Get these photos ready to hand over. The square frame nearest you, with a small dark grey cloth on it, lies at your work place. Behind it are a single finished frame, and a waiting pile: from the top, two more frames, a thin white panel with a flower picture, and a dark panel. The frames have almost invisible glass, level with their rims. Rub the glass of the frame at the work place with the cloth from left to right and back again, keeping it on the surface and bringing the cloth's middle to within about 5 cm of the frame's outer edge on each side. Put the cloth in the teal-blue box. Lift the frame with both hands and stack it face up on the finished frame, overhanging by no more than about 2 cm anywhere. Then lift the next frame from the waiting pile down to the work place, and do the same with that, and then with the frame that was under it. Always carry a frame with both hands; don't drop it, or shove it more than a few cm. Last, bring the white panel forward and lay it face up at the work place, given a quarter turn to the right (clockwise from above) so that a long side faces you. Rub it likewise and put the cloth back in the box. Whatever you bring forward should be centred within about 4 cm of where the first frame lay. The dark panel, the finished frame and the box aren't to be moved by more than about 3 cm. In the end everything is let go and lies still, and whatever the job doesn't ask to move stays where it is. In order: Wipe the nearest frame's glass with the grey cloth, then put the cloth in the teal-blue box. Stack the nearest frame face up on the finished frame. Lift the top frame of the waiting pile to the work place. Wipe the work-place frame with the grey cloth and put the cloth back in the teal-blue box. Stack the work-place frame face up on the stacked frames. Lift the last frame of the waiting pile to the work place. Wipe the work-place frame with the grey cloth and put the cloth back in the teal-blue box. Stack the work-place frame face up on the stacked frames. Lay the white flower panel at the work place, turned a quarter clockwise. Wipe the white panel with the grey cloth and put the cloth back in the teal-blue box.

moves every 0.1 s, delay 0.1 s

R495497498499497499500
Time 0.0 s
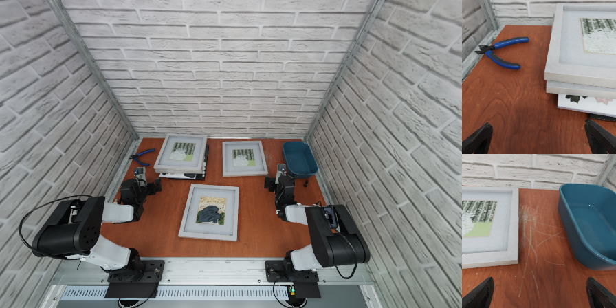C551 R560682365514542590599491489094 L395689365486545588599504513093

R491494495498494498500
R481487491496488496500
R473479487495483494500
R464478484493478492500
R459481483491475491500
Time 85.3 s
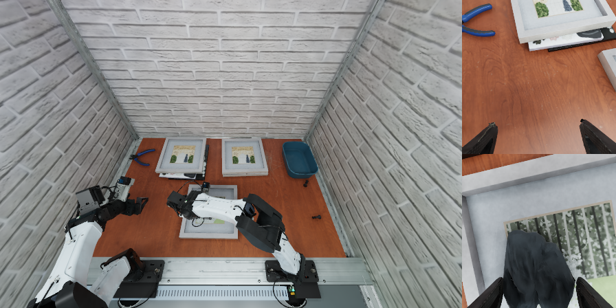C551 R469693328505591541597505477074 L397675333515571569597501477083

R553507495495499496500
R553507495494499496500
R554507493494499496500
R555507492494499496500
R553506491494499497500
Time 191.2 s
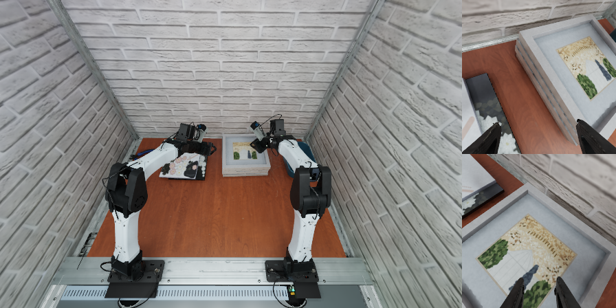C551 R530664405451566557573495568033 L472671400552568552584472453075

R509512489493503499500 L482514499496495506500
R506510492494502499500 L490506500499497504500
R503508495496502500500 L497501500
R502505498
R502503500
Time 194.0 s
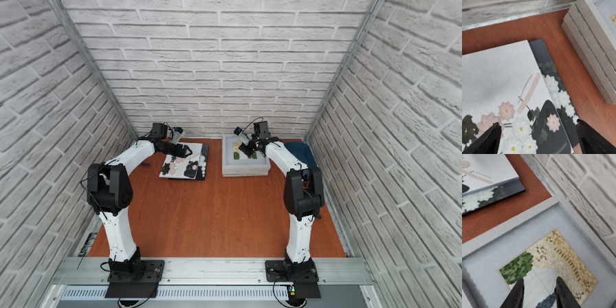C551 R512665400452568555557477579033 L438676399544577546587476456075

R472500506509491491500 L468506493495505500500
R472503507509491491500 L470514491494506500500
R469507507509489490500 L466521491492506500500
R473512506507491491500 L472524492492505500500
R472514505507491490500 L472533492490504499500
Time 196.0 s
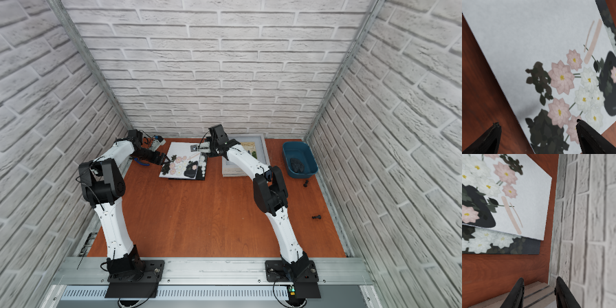C551 R465668400447563556489429569033 L408691395545583532584473452075

R481535503511487487500 L500497501
R485531504510489489500 L500498501
R488528505509490491500
R488528504509491492500
R488530502507492492500
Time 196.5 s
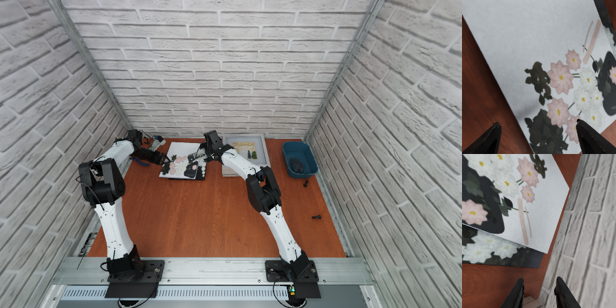C551 R460676400447564556469424557033 L408690395545583532584473452075

R489531500505493493500
R491533499503494493500
R492535498502495493500
R493536498501495493500
R494537497501495493500
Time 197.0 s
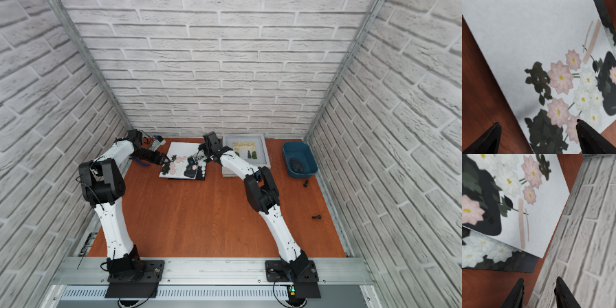C551 R458678402446561557463421549033 L408690395545583532584473452075

R494537496500496493500
R495534496500497494500
R495531496499497495500
R495529496498498496500
R496528497498498496500
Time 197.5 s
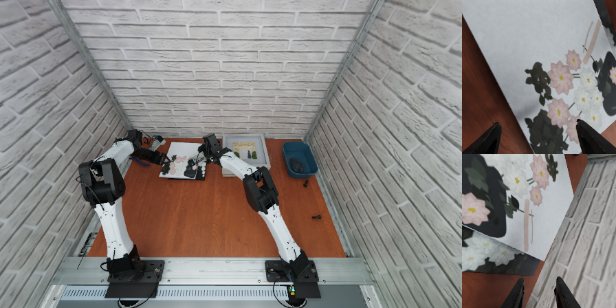C551 R457681402446561557459421546033 L408690396545583532584473452075

R496528497498498496500
R496528497498498496500
R496525496498499496500
R497515497
R498503499
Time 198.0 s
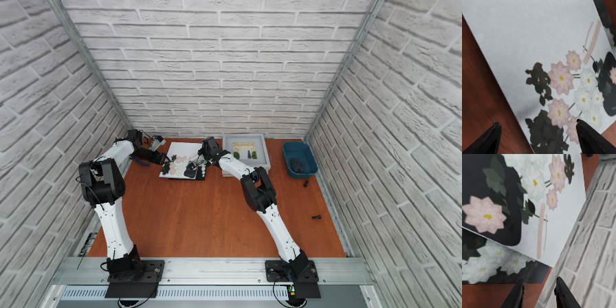C551 R456688401447564555456423547033 L408690396545583532584473452075

R500496501
R502496502
R502496502
R501496502
R501496502
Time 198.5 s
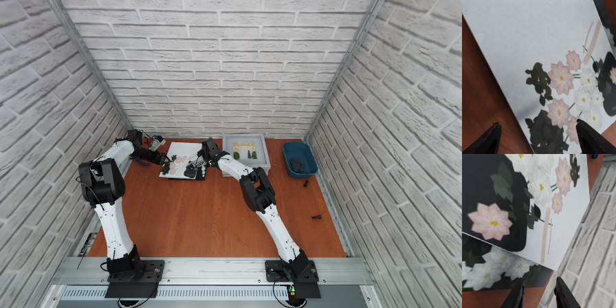C551 R456689400447565555455424547033 L408690396545583532584473452075

R501496501
R501496501
R501496501
R501496501
R501496501
R501496501
R501496501
R501496501
R500496501
R500497500
R500496500
R500499502 L499502502
R499502503500500502500 L499504504
R499504504 L500506505
R497506505 L499509507500501501500
R498507504 L499509507
R498510504 L498510507
R498516502 L498513505
R498520501 L498515505
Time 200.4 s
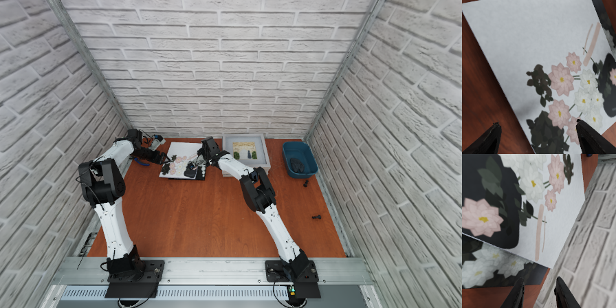C551 R456687401447563557456422545033 L407690396545583533584474452075

R497523500 L498517505
R498526499497500500500 L499518504
R498529499496499500500 L499520504
R499532498496499500500 L498521503
R499534497496499499500 L498523502497500500500
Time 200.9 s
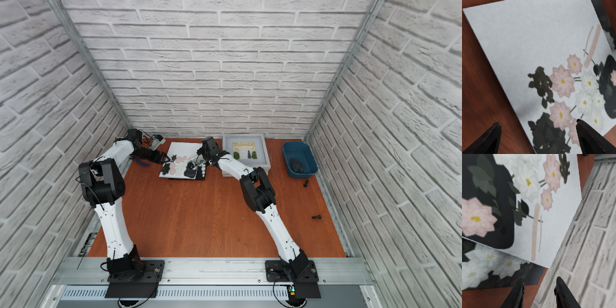C551 R455687402446561558457421544033 L407690397545582534584475451075

R499533497496499499500 L499524501496501500500
R500535496495499499500 L499525500496501500500
R500537496495499499500 L499526500496501500500
R500538495495499499500 L499524501497501500500
R500538495495499499500 L500522501
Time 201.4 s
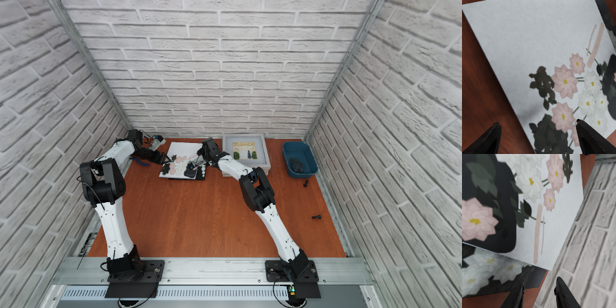C551 R455689403446561558458420543033 L407691397545583534584475451075

R501538495495499499500 L500522500
R501534496495499499500 L500522500497501500500
R501532495495499499500 L500522499496501500500
R501530496495499499500 L500522499496501500500
R500529495495499499500 L500519498497500500500
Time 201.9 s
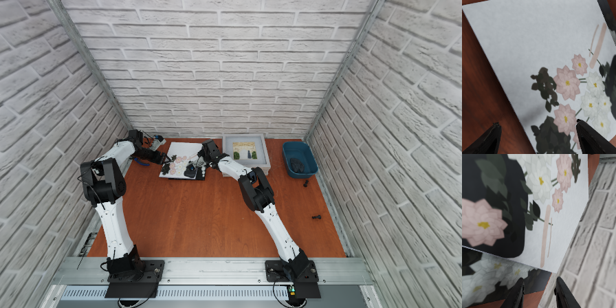C551 R455691403446561558458421544033 L407693398545583534584474451075

R500529495495499499500 L499510500
R500529495495499499500
R501527495495500499500
R501518496496500499500
R501513496497500499500
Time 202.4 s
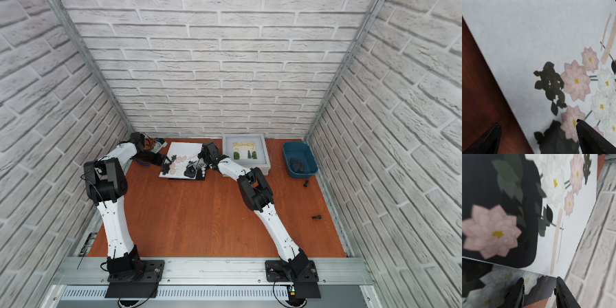C551 R455695403445561557458421545033 L407697398545583532584474452075

R502512496497500498500
R500500500500500500500 L500500500
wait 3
L505503500
L510506500
R496502501498500499500 L510506500
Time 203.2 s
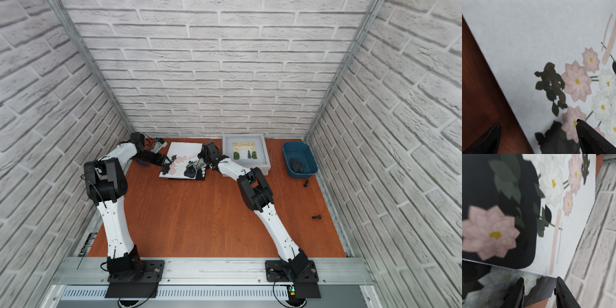C551 R455695403445561557458421545033 L407697398545583532584474452075

R493503501497500498500 L507502501
R490503499497500498500 L506499501
R491504494497500497500 L507498500
R491503490497500497500 L508498498
R489503489498500497500 L508495499
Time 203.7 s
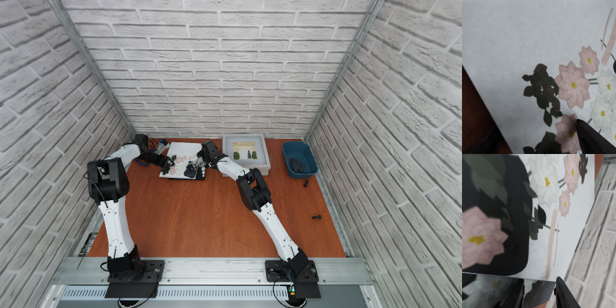C551 R453695404445561557459421545033 L410700397545584532583474451075

R489500490498500498500 L507494499
R490498491 L507494499
R490496493 L505493498
R491494494 L505493499
R490493494 L506492499
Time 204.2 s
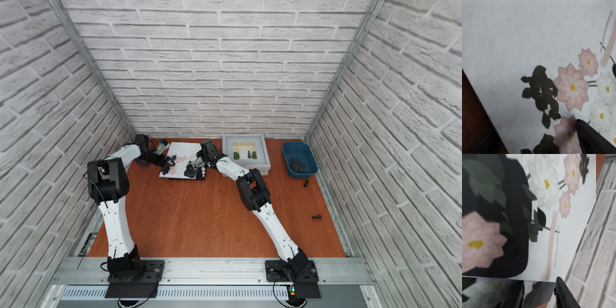C551 R453695404446563556458422547033 L411700397545583532584473452075

R490491494 L506491500
R489491494 L507491500
R489491493 L507490500
R489491493 L507490500
R489491493 L507490500
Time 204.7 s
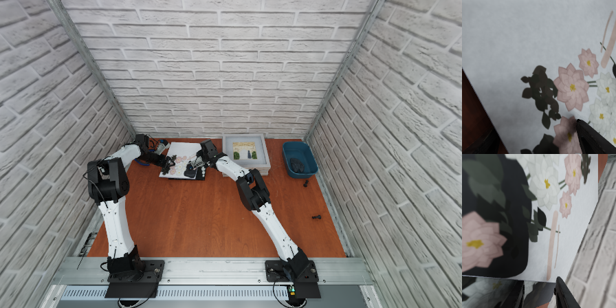C551 R453695404447564556458423548033 L411700397545583532584473452075

R489491493 L507490500
R489491493 L507490500
R489491494 L507491499
R489492494 L507491500
R490492495501498502500 L506491500
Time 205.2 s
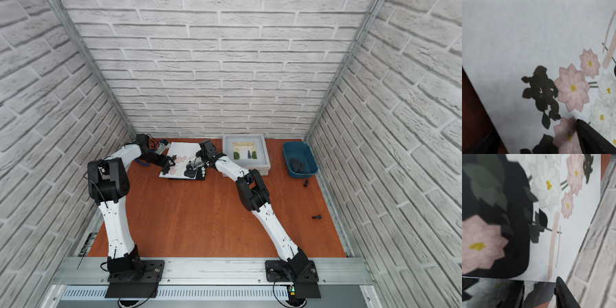C551 R453695404449565556457424549033 L411700397543584532585474454075

R490491497502498502500 L506491501502502498500
R490491497502497503500 L506492501502502498500
R491492497502497503500 L506492501502502498500
R491492498502497503500 L506492502502502498500
R491492498502498503500 L506493502502502497500
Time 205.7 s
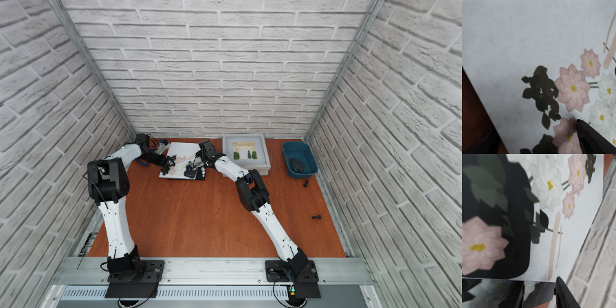C551 R453695403449566556456425549033 L411699397542585531585475454075

R491492498502498503500 L506494502502502497500
R492492498502498503500 L506495502502502497500
R492492498502498503500 L505496502502502497500
R489484499504496505500 L508495501502503496500
R486477500506495507500 L510494500502504495500
R485472501507495509500 L512494499502505495500
R483468501509494510500 L513494499502506494500
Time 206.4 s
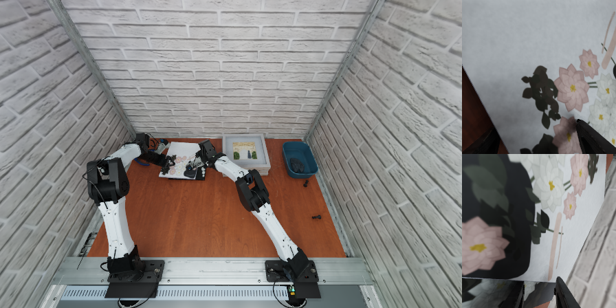C551 R453695403449566556456425549033 L411698397542585532585475454075

R482465502510494511500 L515494498501506493500
R482462501510493512500 L516494498501506493500
R482460501509493512500 L518494497501506492500
R481457500510492512500 L519494497501506492500
R482458500509493511500 L519493497500506492500
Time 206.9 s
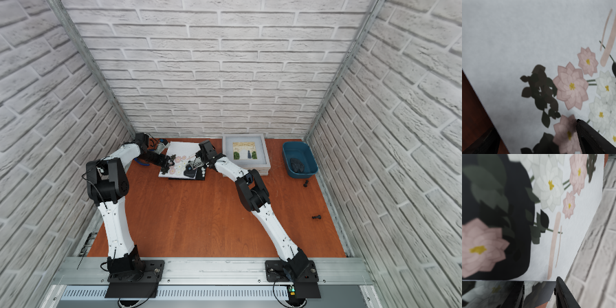C551 R452695404448563558458423547033 L410698397542585532585477452075

R482457499509493511500 L520493497500506492500
R482456499509493511500 L520492497501506492500
R483454499509493511500 L520491498501506492500
R483454499509493511500 L520491498501506491500
R483454498509493511500 L520492498501506491500
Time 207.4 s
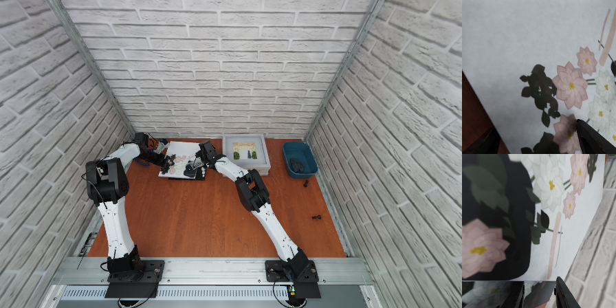C551 R452695404448563558458422547033 L410698397542585532585477452075

R483454498508493511500 L520492498501506491500
R483454499508493511500 L520492498501506491500
R482454499508493511500 L520492498501506491500
R482454498508493511500 L520492498500506491500
R483454499508493511500 L520492498500506491500
R483454499508493511500 L520493498500505491500
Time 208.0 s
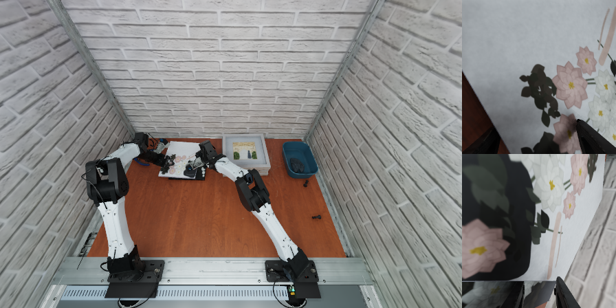C551 R452695404448562558458422546033 L410697397542585532584477451075

R482454498508493511500 L520495498500505491500
R482454498508493511500 L520495498500505491500
R483454499508493511500 L520495498500505491500
R488444499508497512500 L520492494499507490500
R494433500508501513500 L521490491497509488500
R496429497508504513500 L521489489496511488500
R496425496510508514500 L519491489497512488500
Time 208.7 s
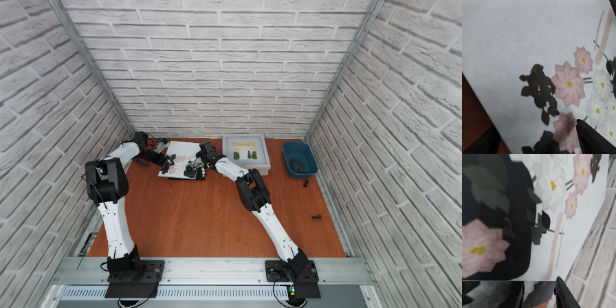C551 R453695403448563558459423549033 L411695396544585531582476449075

R493426500512506514500 L516499490496510490500
R490426505514504514500 L513508489495507491500
R489426512516502514500 L511512490494504492500
R489425514516502514500 L511515489493503492500
R489424515517501514500 L511516490493502492500
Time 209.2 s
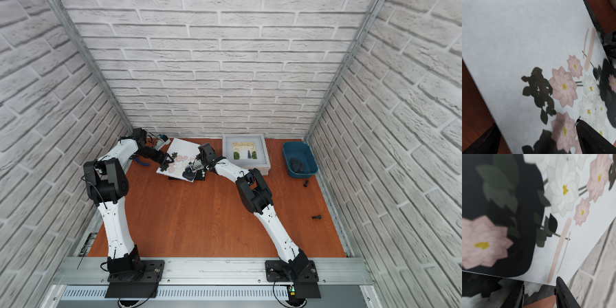C551 R454695398452566558461425554033 L413690397548582530578476442075

R489424515517501514500 L510516490493502492500
R489424515517501514500 L511516490493502492500
R489424515517501514500 L511516490493502492500
R489424515516501514500 L511516490493502492500
R489424515516501514500 L510516490493502492500
R489424515516500514500 L510516490493502492500
R488424514517500514500 L510516490493502492500
R488424515517500514500 L511516490493502492500
R500500500500500500500 L500500500500500500500
hold
R499497500
R499497501 L500502498
R500496501 L500503498
R500496501 L500503498
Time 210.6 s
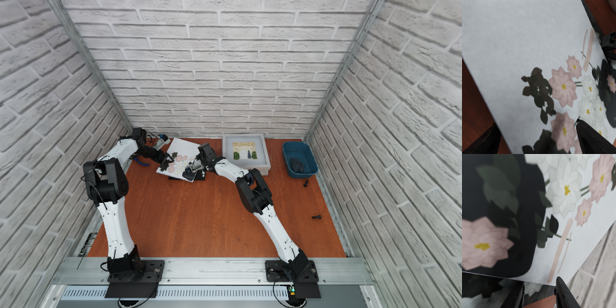C551 R454695398453566558462425554033 L413689397548582530577476441075

R500496501 L500503498
R497482506505500504500 L501506496498501499500
R495467510509501508500 L503509494496501499500
R494462512511501509500 L503510494496501499500
R491451510513502511500 L505514491495503499500
R489440508515503514500 L507519488494505499500
R489440505515504514500 L508524485493506498500
R490440501514505514500 L508528481491506498500
R491439499513506513500 L509530478489506498500
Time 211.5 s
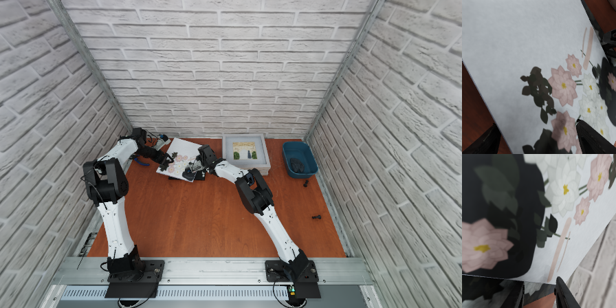C551 R454695398453564561465423553033 L413689396548582530576478439075

R492438498513506514500 L510531476488506498500
R493437498513507514500 L510530474488507498500
R494436498514508515500 L511530473488508498500
R496435497514509515500 L511528472488508498500
R496434497514509515500 L512526471488508498500
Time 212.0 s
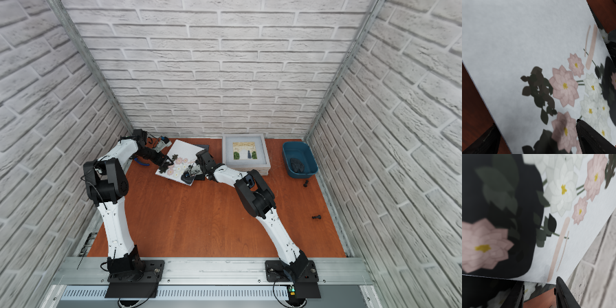C551 R455696391457563564469423555033 L414691393549583526572478434075

R497433499514509515500 L513522472489508497500
R497432503514509515500 L513518473489508497500
R497432507514508515500 L514515475490507497500
R497431510514508515500 L513513477491506496500
R497431512515507516500 L513512477491505496500
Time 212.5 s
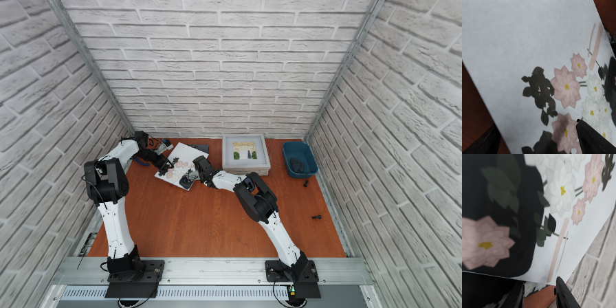C551 R456696384462564566472424558033 L415692390550584520567477430075

R497430512515507516500 L514510477491505496500
R496430514515506516500 L513509478491504496500
R495430518515505516500 L512507480491503496500
R494429520516504516500 L511507481491502496500
R494429521516504516500 L511507481491502496500
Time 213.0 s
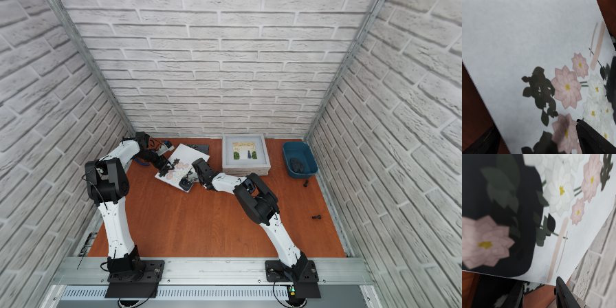C551 R456696381464565567473424559033 L416693388550584519565477428075

R494429521516504515500 L510507481491502496500
R494429521516504515500 L510507481491502496500
R494429521516504516500 L510507481491502496500
R494429521516504516500 L511507481491502496500
R494429521516504516500 L511507481491502496500
R494429521516503516500 L510507481491502496500
R494429521516503516500 L510507481491502496500
R494429521516503516500 L510507481491502496500
R494429521516503516500 L511507481491501496500
R500500500500500500500 L500500500500500500500
hold
R500497501
R501496503
R501496504 L500501497
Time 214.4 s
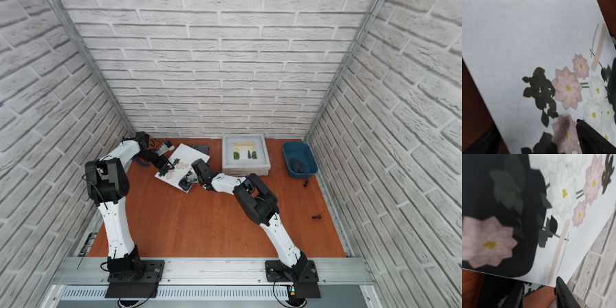C551 R456696380465565567473424559033 L416693389550584519564478427075

R502496504 L500500497
R502496504 L500501497
R501494504 L502502496
R500491505502500502500 L505504495
R499490506502500503500 L506506495
R499489506502500503500 L507508494
R499488506503500503500 L507510494
R498487507503501503500 L507511493497500500500
R498486507503501503500 L507512492496500499500
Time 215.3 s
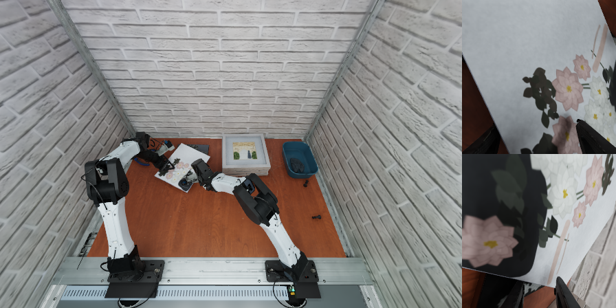C551 R456696380465565567473424559033 L416693390550584521564480426075

R498485507503500504500 L507512492496500499500
R498485507503500504500 L507512491495500499500
R498484508504501504500 L507512491495500499500
R497483508504501504500 L507511491495500499500
R497482508504500504500 L507511491495500499500
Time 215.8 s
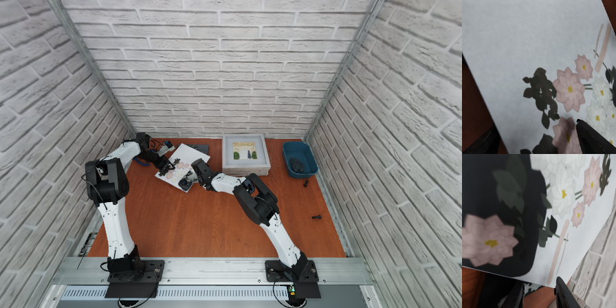C551 R456696380465565567473424559033 L416694390550584522564481426075

R497482508504501504500 L507511490495500499500
R497482508504501504500 L507511490495500499500
R497483508504501504500 L507510490495500499500
R497482508504500504500 L507509490494500499500
R497482508504500504500 L507508490494500499500
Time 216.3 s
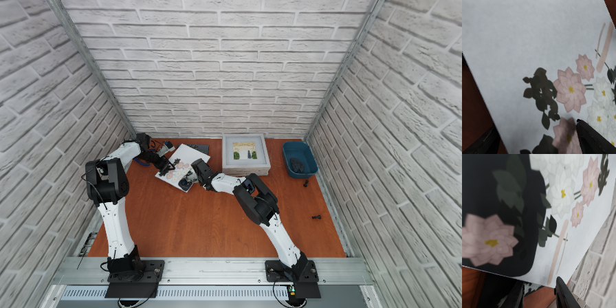C551 R456696380465565567473424559033 L416695390550584523565482426075

R497482508504501504500 L507508490494500499500
R497483508504501504500 L507508490494500499500
R497482508504501504500 L507508490494500499500
R497483508504501504500 L507508490494500499500
R497482508504500504500 L507508490494500499500
R499470513507504507500 L507507489494501499500
R501457517511507510500 L507506489495502499500
R501451515513510513500 L508505485494504500500
R501445512515512516500 L509504481494505500500
R503445506515514516500 L512502476493508500500
R505446502514515515500 L513500472493509500500
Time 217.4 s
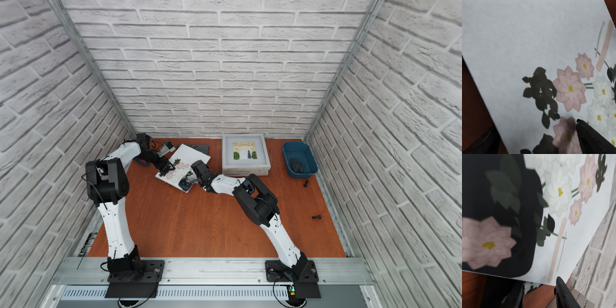C551 R457696379467564570477423559033 L417695389550584521563482425075

R505446498513516514500 L514498470493510500500
R505446496512516514500 L514498468493511500500
R511449492509517511500 L514501466492511500500
R518451488507519508500 L513506463490511500500
R520449488507520508500 L513509461488512500500
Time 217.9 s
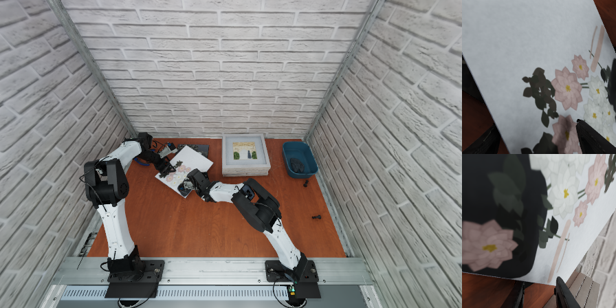C551 R459697369475564573484423562033 L421691384551585516554483418075

R521448490509521509500 L511510461488512501500
R521449492511523510500 L510509461489512501500
R521452494512524511500 L509509461489512502500
R523454496513526511500 L509509460489512502500
R525455497514527511500 L508509459488512503500
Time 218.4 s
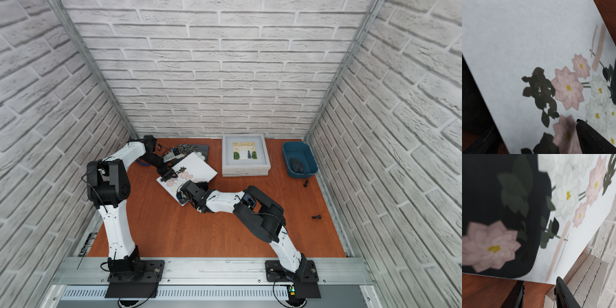C551 R462695355486567573491426566033 L426692375552585504541479411075

R527455497515527510500 L508509458488513504500
R528455497516527510500 L508509457487513504500
R529454497516528509500 L508510457487513505500
R530454498517528509500 L508510456487514506500
R530454499518528508500 L508510456487514506500
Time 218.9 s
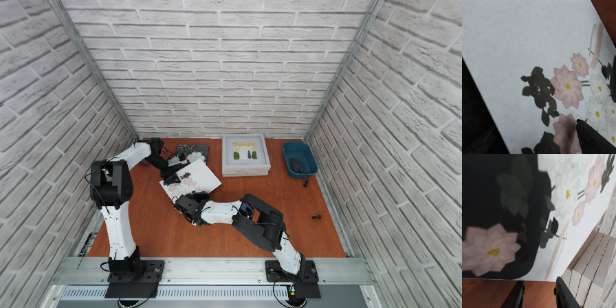C551 R466696342500566575502425566033 L433693368551585493526477406075

R530452500519527508500 L509509456487514506500
R527450501520526508500 L509508457487514506500
R524449502520525508500 L509508458488514506500
R522450504521523508500 L509508458487514506500
R522454506522522507500 L509508457486513506500
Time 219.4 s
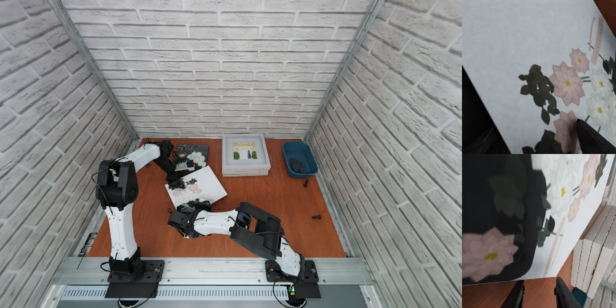C551 R471694330513566574515425564033 L442694360548586483508476403075

R523459508522521505500 L509509456486513506500
R523462509522520504500 L509511456485513507500
R522468509520519502500 L509512456485514507500
R522472509518518502500 L509513457484514508500
R521474509517517501500 L509514457483514508500
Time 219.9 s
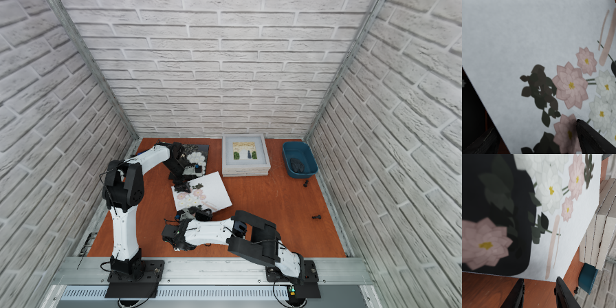C551 R474692319523565572527425560033 L451694354544587476492477403075

R521476509516517501500 L508515457482514509500
R521477510515516500500 L507516457482513509500
R521477510515515498500 L505519456481513510500
R522476512515513497500 L502518456481512511500
R521475516515511495500 L499516458481511511500
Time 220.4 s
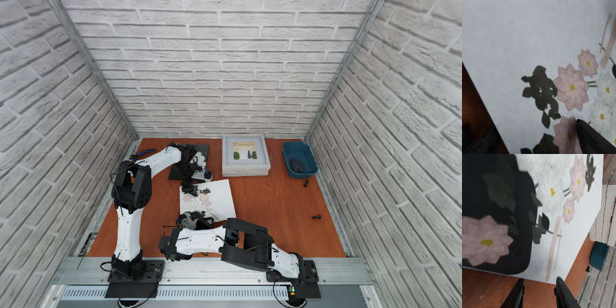C551 R477692310533567566540426555033 L462694349538587469475478406075

R521474521515508494500 L493515461482509512500
R519474524515507493500 L489514464482507512500
R518474526516505492500 L486514465482506513500
R518474527515504491500 L485515465482506513500
R519475528515503491500 L483515466482506513500
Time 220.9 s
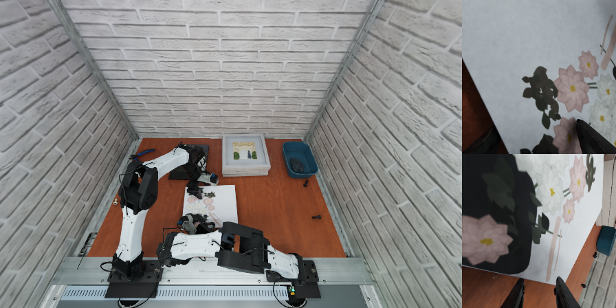C551 R478692305539568562547427550033 L468694345535587465466477409075

R517474529515502490500 L483515467482506513500
R515475530515501490500 L484515468482506513500
R514475530514500489500 L483515468483506514500
R515475531514499489500 L480515469483504514500
R516474533514498489500 L477515470483503514500
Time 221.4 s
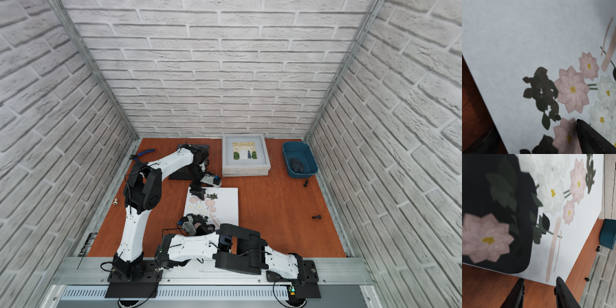C551 R478693303542568560550428548033 L471695344533587463461477411075

R517473534515498489500 L475514471483502514500
R517473535515498489500 L475515472483502514500
R517473535515498489500 L475515472483501514500
R517473535514497488500 L475515472483501514500
R517473535514497488500 L475515472483501514500
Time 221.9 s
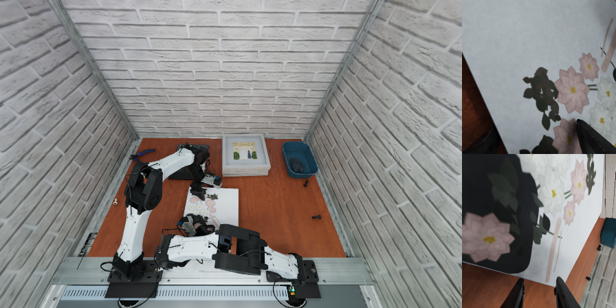C551 R478693303542568560551428547033 L472695344532587463460477411075

R517473535514497488500 L475515472483501514500
R517478535514497488500 L475519471483501514500
R517483535514497488500 L474523471483501514500
R517489535514497488500 L474529471483501514500
R517494535514497488500 L474533470483501514500
R517496535514497489500 L474535470483501514500
R518496535514497489500 L474535470483501514500
R518493535514497489500 L474532470483501514500
R517490535514498489500 L473530470483501514500
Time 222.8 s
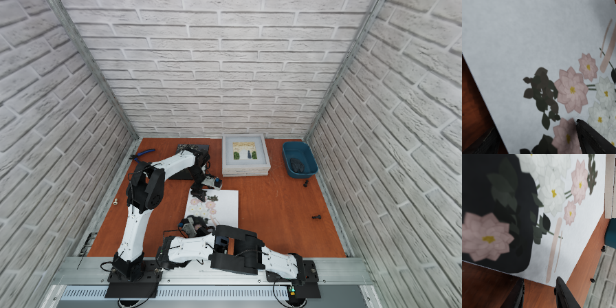C551 R478698303542569559551428547033 L471699344532587462460476412075

R516491526511498490500 L476524481488501512500
R515495517508499491500 L479521492492500510500
R514499509506499492500 L482520504496499508500
R512503501503500493500 L485519515500499506500
R513490501503500493500 L487506515500498506500
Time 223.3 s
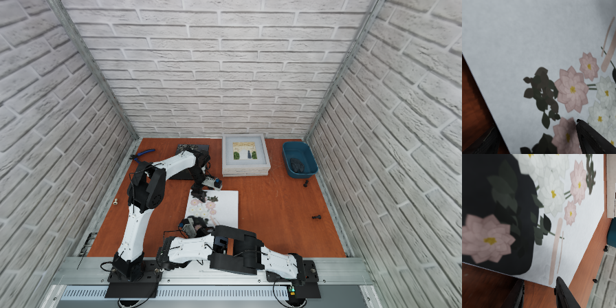C551 R477699303542569560552428546033 L472700344532587462459476412075

R514478501502500493500 L486494513499498505500
R517463506502502495540 L480492508498494505507
R521449512502503497540 L473494503498491505507
R521444515502504500540 L470496500499490506500
R528445523502506502520 L463494502501485505500
